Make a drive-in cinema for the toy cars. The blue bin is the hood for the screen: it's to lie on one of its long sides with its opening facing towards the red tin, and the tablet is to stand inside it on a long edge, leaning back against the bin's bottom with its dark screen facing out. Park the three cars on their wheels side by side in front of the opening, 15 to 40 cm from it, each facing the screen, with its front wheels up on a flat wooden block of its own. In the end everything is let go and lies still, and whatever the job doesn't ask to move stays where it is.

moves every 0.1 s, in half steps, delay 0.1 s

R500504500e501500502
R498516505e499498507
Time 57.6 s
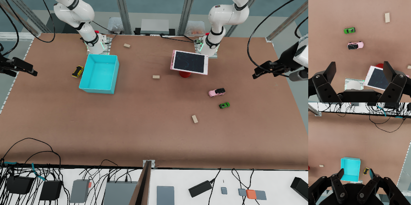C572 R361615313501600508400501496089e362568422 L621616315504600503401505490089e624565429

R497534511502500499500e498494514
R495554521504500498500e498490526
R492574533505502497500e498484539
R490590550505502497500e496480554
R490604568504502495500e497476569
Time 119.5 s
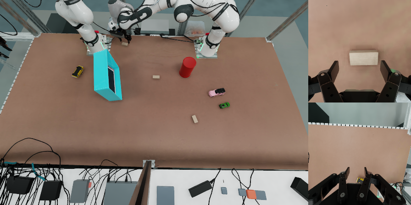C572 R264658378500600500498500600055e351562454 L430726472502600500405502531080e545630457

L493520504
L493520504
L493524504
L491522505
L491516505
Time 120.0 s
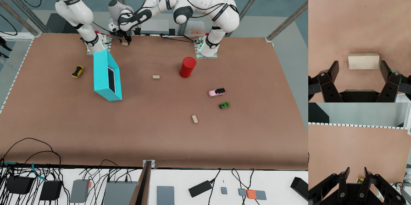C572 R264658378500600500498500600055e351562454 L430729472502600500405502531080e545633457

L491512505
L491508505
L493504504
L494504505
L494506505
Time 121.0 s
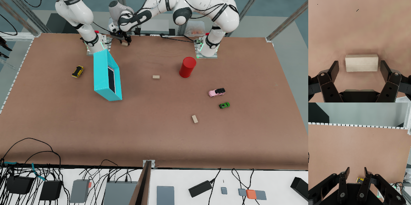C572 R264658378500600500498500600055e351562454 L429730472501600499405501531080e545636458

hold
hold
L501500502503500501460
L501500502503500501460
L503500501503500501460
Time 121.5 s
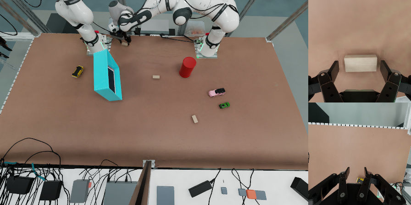C572 R264658378500600500498500600055e351562454 L428730472500600499405501531072e545636458

L505502502502500499460
L507502501502500499460
L509502500501500497460
L509502500501500497460
L509502500
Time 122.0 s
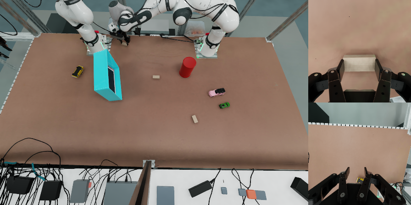C572 R264658378500600500498500600055e351562454 L428730472500600500405500531060e545636458

L509502500
L509502500
L509502500
L506480499
L506458499
L520426478500510500490
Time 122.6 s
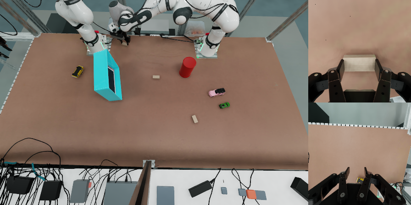C572 R264658378500600500498500600055e351562454 L428730472500600500405500531060e545633458

L535396459500518500490
L557380432500530500490
L579374417500536500490
L588400417500538500490
L590428422500538500490
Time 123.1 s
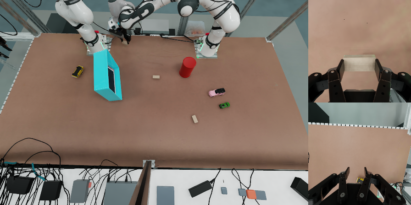C572 R264658378500600500498500600055e351562454 L434716462500600500409500542060e549616452

L585452434500538500490
L557470462501528502490
L546480463499530503490
L542484458500532504490
L544484446498536505490
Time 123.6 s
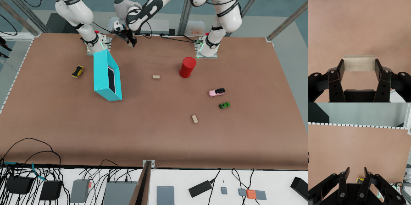C572 R264658378500600500498500600055e351562454 L449711450503600501418502557059e558597445

L529480456498528505490
L531480450498528505490
L533480450498532505490
L537484441496536506490
L524482454496530506490
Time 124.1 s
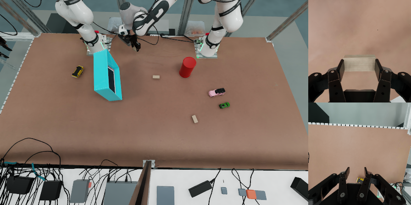C572 R264658378500600500498500600055e351562454 L459713440503600502429501570059e564591440

L526486451496530506490
L527488448496532506490
L532492439497536508490
L517488451495530507490
L520488447495530507490
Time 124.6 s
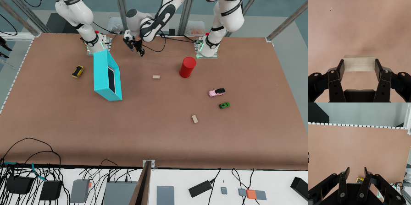C572 R264658378500600500498500600055e351562454 L469716430503600503441500580059e569587436

L523490443495534507490
L528492436495538507490
L515488450495530507490
L516488444495530507490
L517490442493534508490
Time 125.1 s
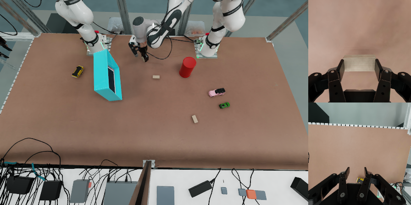C572 R264658378500600500498500600055e351562454 L479720420503600503453498588059e573584432

L523492434493538508490
L511488447495530507490
L513492446494530505490
L509494448494530505490
L505496448495530507490
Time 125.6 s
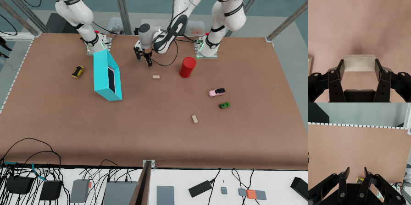C572 R264658378500600500498500600055e351562454 L488723410503600503467498594059e577583428

L502494452495528507490
L492488462495524507490
L480492474492518506490
L469494484492514506490
L463498490492512506490e494512485
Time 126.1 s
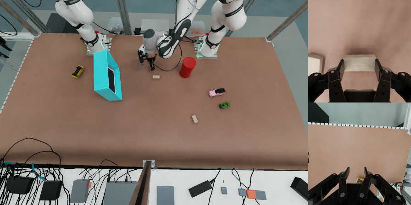C572 R264658378500600500498500600055e351562454 L494727404502600503476497597059e579582425

L461502489494510505490e491516482
L458504488495508507490
L455508487496506506490
L454512485496506506490
L452514486496506506490
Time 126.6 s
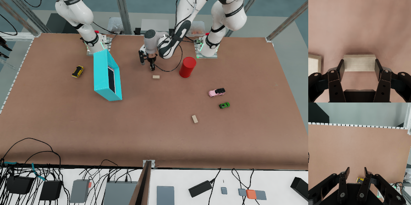C572 R264658378500600500498500600055e351562454 L496729404502600503479498598059e579583424

L452508486495506507490
L452502484495504507490
L452502484495504507490
L452502486496504506490
L452502486496504505490
L452502486496504505490
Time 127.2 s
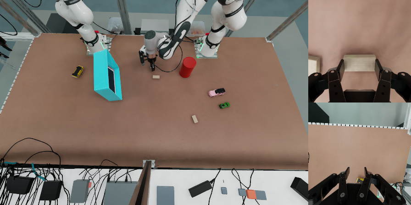C572 R264658378500600500498500600055e351562454 L496730405502600502480498598059e578583424

L452502486496504506490
L457502486498502505490
L467502488
L474500489
L478500491
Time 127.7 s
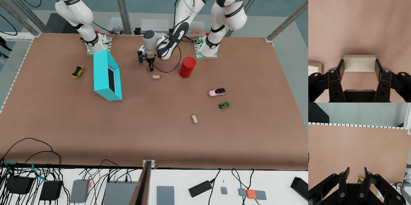C572 R264658378500600500498500600055e351562454 L493730404501600501481499598060e577585423

L478500491
L478500491
L478500491499500503521
L478500491499500503521
L478500491499500503521
L478500491499500503516
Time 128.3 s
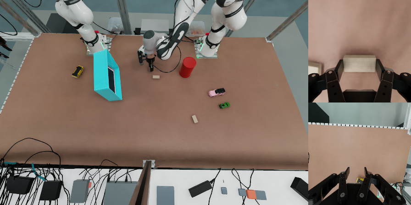C572 R264658378500600500498500600055e351562454 L492730404500600501481499598071e577585422

L482494491
L487490493
L495488496
L502488499
L507492501
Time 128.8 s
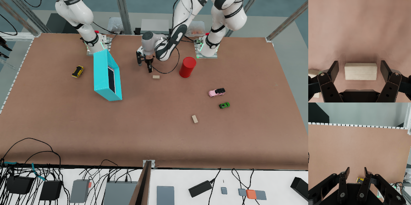C572 R264658378500600500498500600055e351562454 L489731402499600501481499598081e576587421

L510494502
L510494502
L510494502
L510472502
L509450500
L512434494499488498500
